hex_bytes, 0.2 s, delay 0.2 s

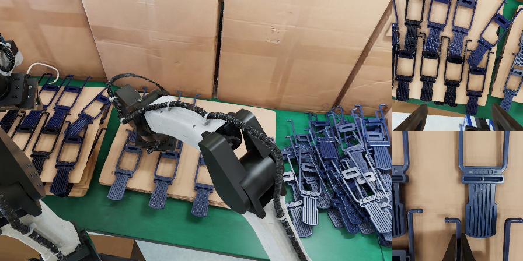R -90 683 468, 8 93 37, 98 -2 -18, 5. L -387 499 441, -1 94 33, 100 -1 7, 76. Camera 728, 0 80 60, 100 0 0

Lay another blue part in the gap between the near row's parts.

7F67FD80D80280F800FFF8008008008008008002FD
